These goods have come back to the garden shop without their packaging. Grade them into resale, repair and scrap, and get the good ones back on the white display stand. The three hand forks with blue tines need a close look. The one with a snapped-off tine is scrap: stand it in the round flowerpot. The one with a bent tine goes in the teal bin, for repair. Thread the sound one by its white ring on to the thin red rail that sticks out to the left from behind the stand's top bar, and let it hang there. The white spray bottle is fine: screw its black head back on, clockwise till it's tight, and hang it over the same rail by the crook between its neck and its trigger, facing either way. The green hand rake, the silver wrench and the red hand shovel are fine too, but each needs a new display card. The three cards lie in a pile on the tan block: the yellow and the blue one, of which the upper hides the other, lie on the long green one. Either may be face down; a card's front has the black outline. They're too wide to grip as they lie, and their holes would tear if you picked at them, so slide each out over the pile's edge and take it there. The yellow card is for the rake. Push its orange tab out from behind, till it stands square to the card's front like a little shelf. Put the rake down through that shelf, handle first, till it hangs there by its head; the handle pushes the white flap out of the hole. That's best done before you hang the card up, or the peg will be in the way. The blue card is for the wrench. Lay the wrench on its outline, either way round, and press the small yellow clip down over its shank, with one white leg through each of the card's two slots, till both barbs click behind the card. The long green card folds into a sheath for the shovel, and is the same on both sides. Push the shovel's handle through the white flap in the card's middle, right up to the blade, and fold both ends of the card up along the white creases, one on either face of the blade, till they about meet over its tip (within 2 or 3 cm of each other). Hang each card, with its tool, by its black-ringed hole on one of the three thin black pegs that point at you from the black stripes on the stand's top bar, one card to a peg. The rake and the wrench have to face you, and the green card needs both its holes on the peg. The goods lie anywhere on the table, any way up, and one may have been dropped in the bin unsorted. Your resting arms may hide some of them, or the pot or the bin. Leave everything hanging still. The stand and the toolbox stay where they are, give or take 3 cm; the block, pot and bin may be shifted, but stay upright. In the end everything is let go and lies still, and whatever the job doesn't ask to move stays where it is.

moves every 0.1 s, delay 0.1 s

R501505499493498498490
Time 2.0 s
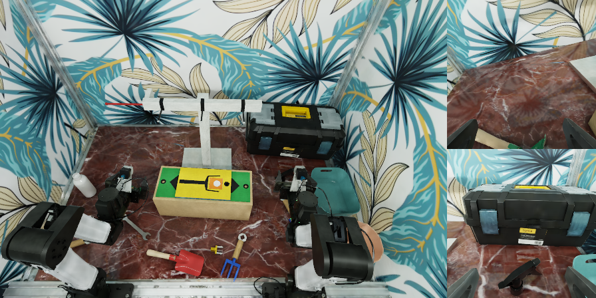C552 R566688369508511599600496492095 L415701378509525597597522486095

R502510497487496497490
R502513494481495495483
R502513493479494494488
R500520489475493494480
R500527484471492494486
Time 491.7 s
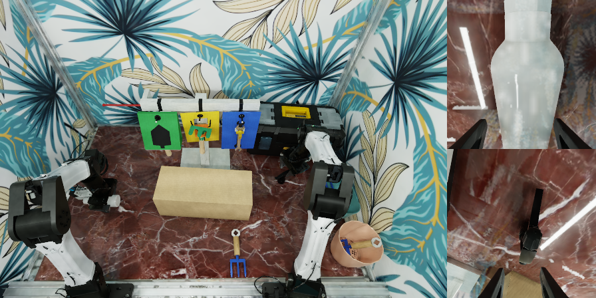C552 R567703386478597507549517415040 L396725354501600507503493600075

L499508504
L500507503
L500507503
L500507502
L500506502
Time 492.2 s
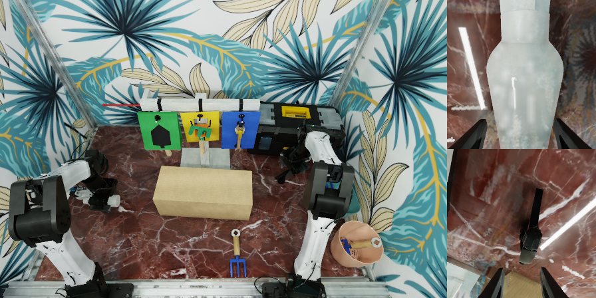C552 R567703386478597507549517415040 L396726354501600507502493600075

L500503502
L500501502
hold
hold
L500500500500501499460
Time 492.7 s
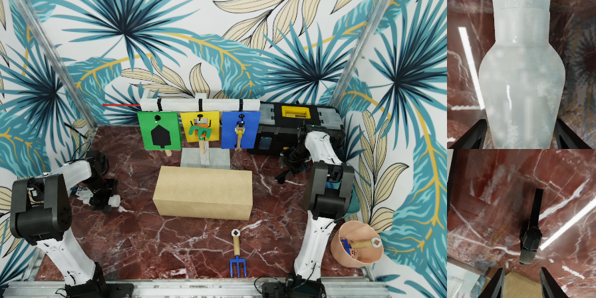C552 R567703386478597507549517415040 L396728355501600507502493600075

L500500500500501499460
L500500500500501500460
L501500500500501500460
L501500500500501500460
L500500500500501500460
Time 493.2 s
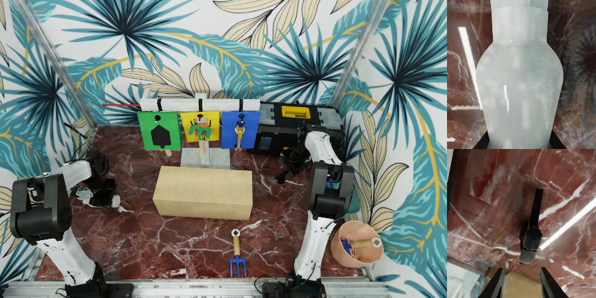C552 R567703386478597507549517415040 L396728355501600507502493600043

L500500500500501500460
hold
hold
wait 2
R501501500497503491512
R502502501494507483512
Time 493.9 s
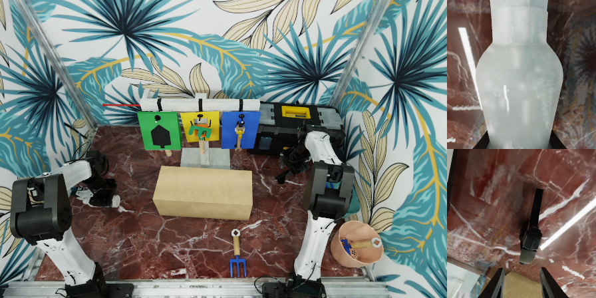C552 R567703386479598507549516414042 L396728355501600507503493600043

R503509501493508481507
R501518498492508483500
R504527494492506488500
R507531494494505492500
R506532495496503495500
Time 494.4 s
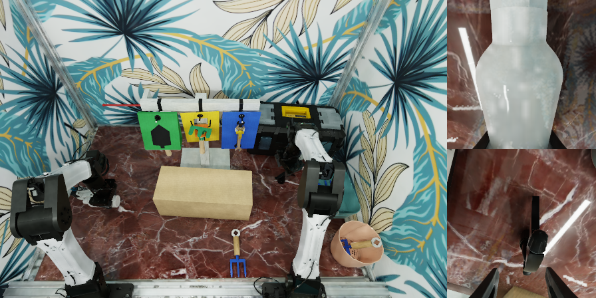C552 R566705387496600503545504411052 L396728355501600507503493600043

R503534495497501496500
R502530497498501497500
R501526498
R500521498
R500520497
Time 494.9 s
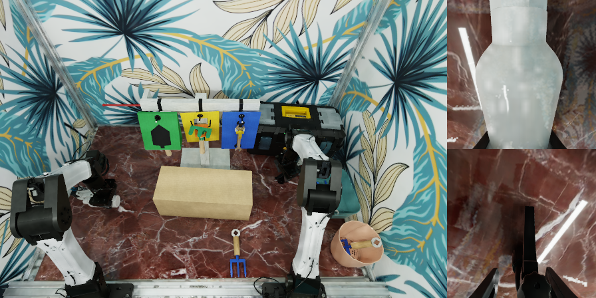C552 R567714387499600501543501410052 L396728355501600507503493600043

R500517496
R499515495497499499500
R499512494497499499500
R499511493497499499500
R499510493497499499500
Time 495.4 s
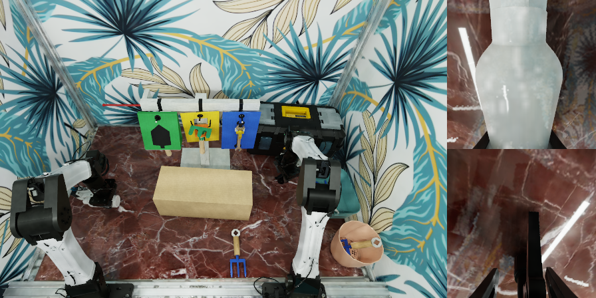C552 R567716388499600502543502410052 L396728355501600507503493600043

R499510493497499499500
R499508494497499499500
R499506496
R500503498
hold
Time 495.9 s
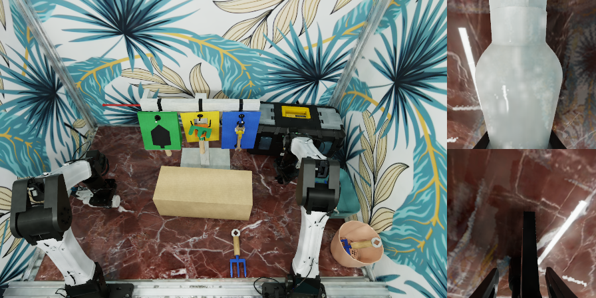C552 R567718386499600499543500410052 L396728355501600507503493600043

hold
hold
R500500500500500500460
R500500500500500500460
R500500500500500500466
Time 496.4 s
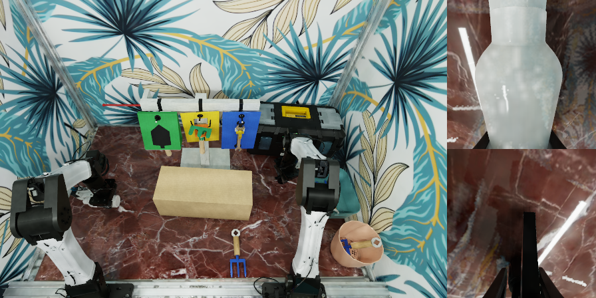C552 R567718386500600499543500410031 L396728355501600507503493600043

R500500500500500500472
R500500500500500500472
R500500500500500500472
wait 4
R499487500 L501486500
R499475501 L502472499501501500490
R499462501 L506462500504507503490
R499451502 L509455502509512506490
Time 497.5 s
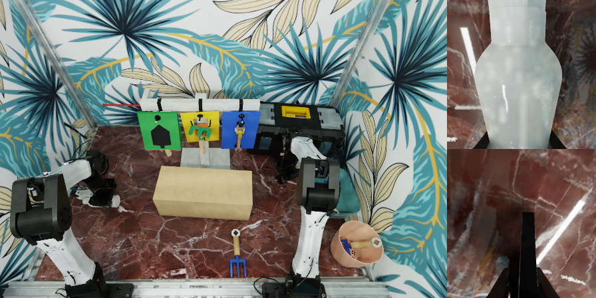C552 R567717386500600498543499410029 L397726354501600506504494600043

R495446493 L516456502515522511490
R492443483 L518461502518529516490
R487440475502498500490 L519468500520533520490
R485437473505496499490 L518470504523534522490
R480441473510486497490 L516469509526535523490
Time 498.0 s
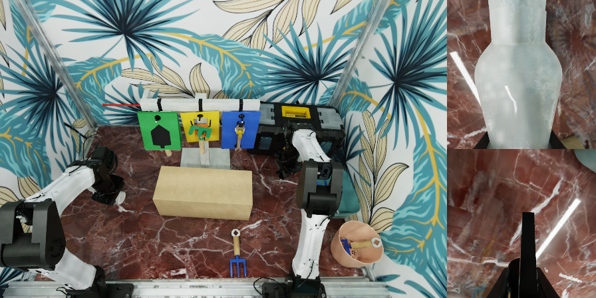C552 R565703383500600498545499411029 L406713354495597525536479591043

R477448472512477496490 L516466513528535524490
R474452475516468494490 L517463516529534525490
R473451482520462493490 L519461518529534525490
R472450486523459492490 L520459518530533525490
R472448489524457492490 L521458518530533525490
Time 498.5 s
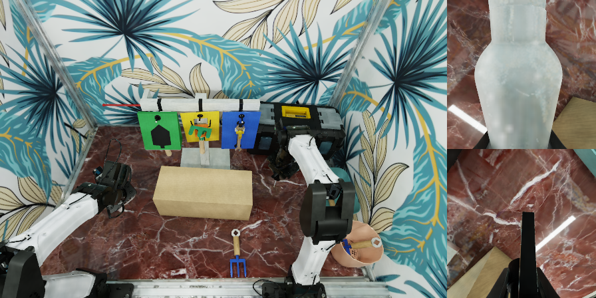C552 R553686370503599512571506430029 L415705354492584554579472555043

R472449489525456492490 L523456517531532526490
R472450489525456492490 L525453517531532527490
R471450488525456492490 L527451517532531527490
R469449488525456493490 L529449516533530527490
R468449488525455493490 L531448515533529528490
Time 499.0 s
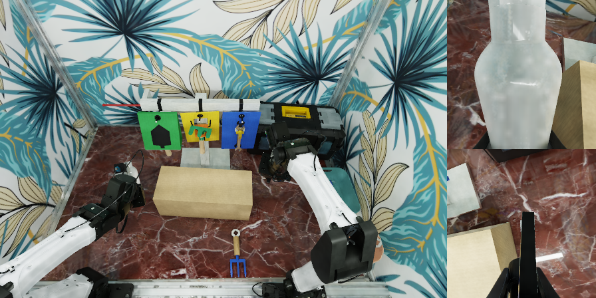C552 R540671361497593536597511480029 L426695358502563577599490506043

R467449487525455494490 L533446513534528528490
R466449486525454494490 L532445513534526526490
R464449484525454495490 L531445511534525525490
R463448483525454495490 L532444510533523524490
R461447482526453496490 L534444509533523523490
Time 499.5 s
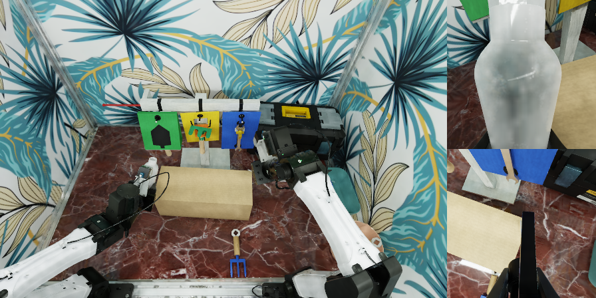C552 R530657352481583552593499536029 L439684362517542589591527470043

R461444481526453497490 L538444507533523523490
R460438481528453498490 L539448506533523524490
R460435479528452498490 L540450504533522523490
R460436476528452498490 L539449503534521522490
R462439473527452498490 L532453501530517516490
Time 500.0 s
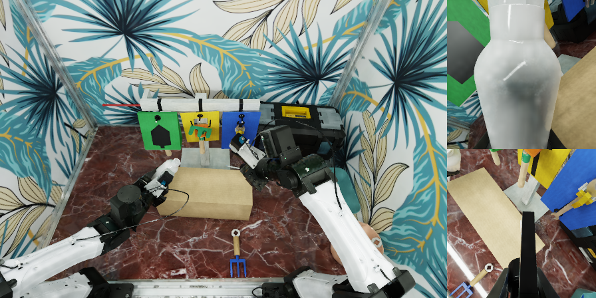C552 R518643345458573553560479577029 L453672365534525591565564459043

R462444471525452497490 L525454499527513511490
R464451472522454496490 L515458499521509504490
R467456472520457496490 L509462499516505499490
R475465475516465498490 L504467500512503496490
R482472477513473499490 L503470500510502495490
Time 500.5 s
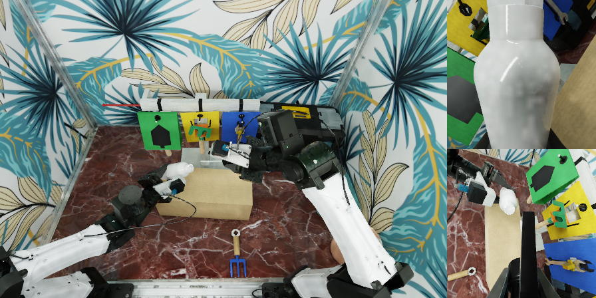C552 R507627338437565542513455588029 L461666365543516589547580463043

R490480481508482501490 L503471500510502494490
R494484485505488503490 L502472500509501494490
R496486488504492504490 L501474501508501494490
R496485491503494505490 L500480501506500495490
R497485492503495505490 L500485500504500497490
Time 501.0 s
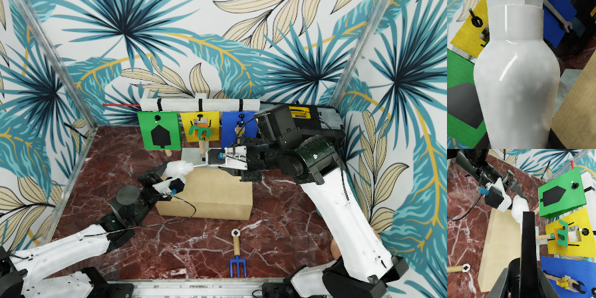C552 R504625335433566535496450586029 L462662365545510589548581467043

R497485492503496505490 L500491499502500498490
R497486494503497505490 L499496499
R499489496502498504490
R500491497502499503490
R501492498502500502490
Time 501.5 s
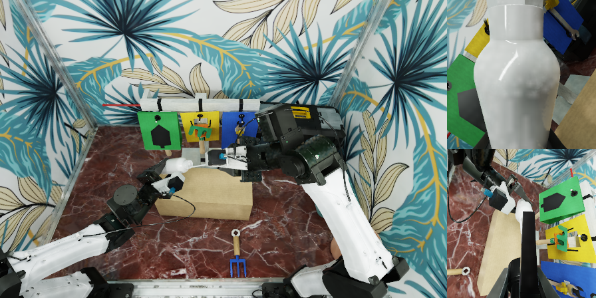C552 R503623334430563533494449586029 L462658365545506589551581469043

R501495499 L500502500
R501497501 L500502500
L500502501
R500500502 L499502501
R500500502 L500502501
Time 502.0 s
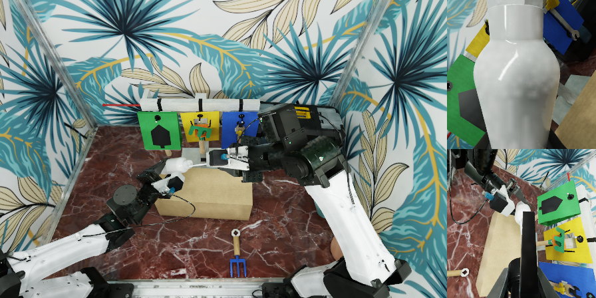C552 R504622333429562533495448585029 L462658365545506589551581469043

L500503500
L500503500
L500502500
hold
hold
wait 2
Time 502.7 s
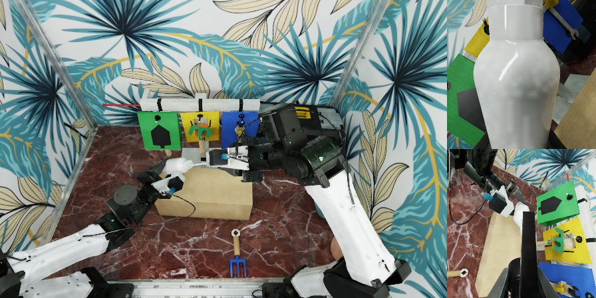C552 R504622333429561534495447585029 L462659365545506589550581469043

hold
R496503504503497499507 L500500500500500500507
R491505508506494498500
R482513512506494498500
R473523515503495498500
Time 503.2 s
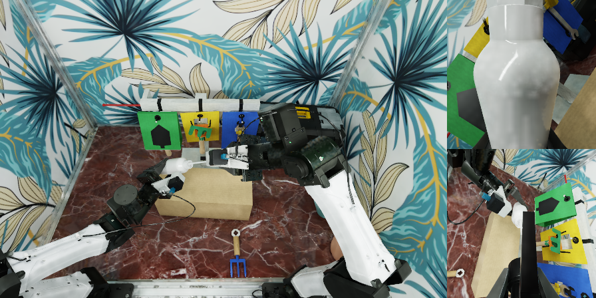C552 R503621334428560535494444583029 L462659365545506589550581469043

R467532517500497497500 L500500500500500500507
R467532518
R475524516
R480519514
R482516512
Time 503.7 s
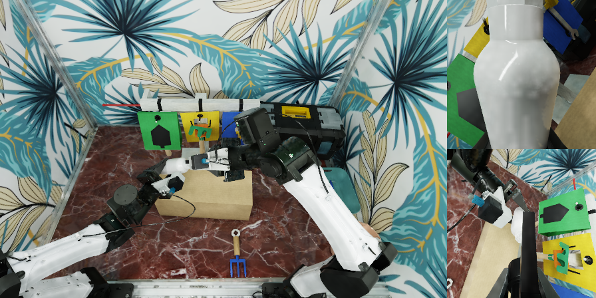C552 R493629339428561533489443581029 L462659365545506589550581469044

R482518510
R483520509
R486519508
R488517506
R489516505
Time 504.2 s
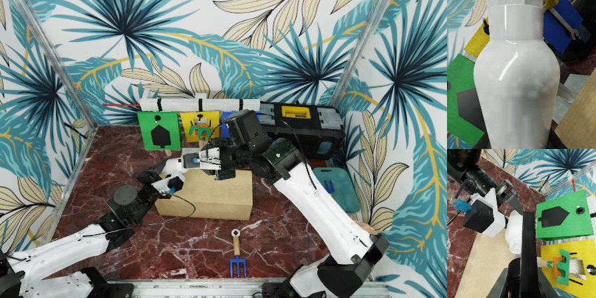C552 R488632341428560534490442580029 L462659365545506589550581469044

R489517505
R489518505
R490519505
R492517503
R494514502
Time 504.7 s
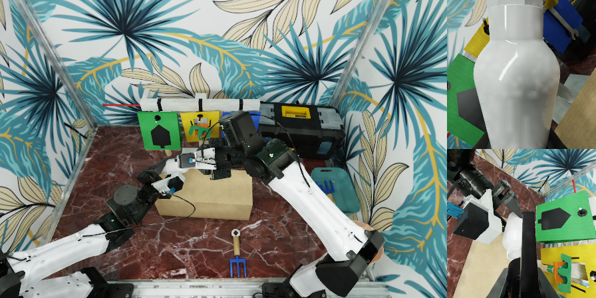C552 R486634343428560535490441580029 L462659365545506589550581469044

R495513501
R496513501
R496513500
R496513500497500499500
R496512500
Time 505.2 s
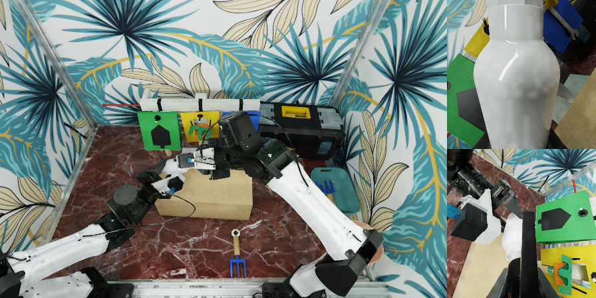C552 R485635343428560535490441580029 L462659365545506589550581469044

R498508500
R499502500
hold
hold
hold
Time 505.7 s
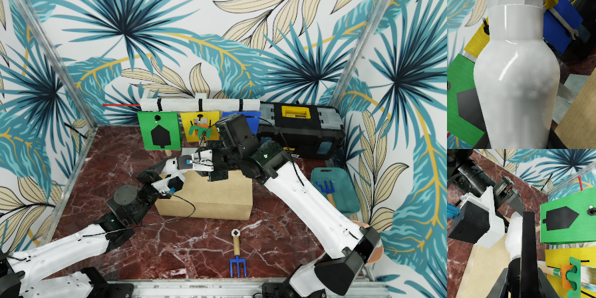C552 R484638343428561534490443582029 L462659365545506589550581469044

hold
R500502501
R499504502
R499506503499499501500
R498506503
R499504503
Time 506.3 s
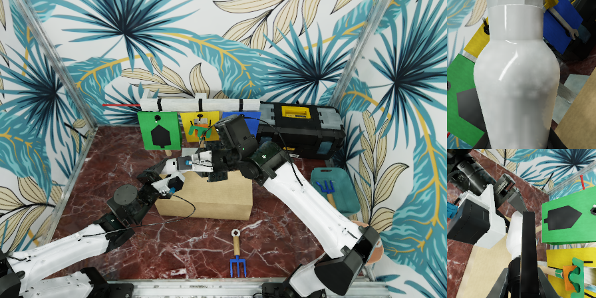C552 R484639344428561533490444582029 L462659365545507589550581469044

R499502502
R500501502
hold
R501501502
R501500502
hold
R498504503498500501490
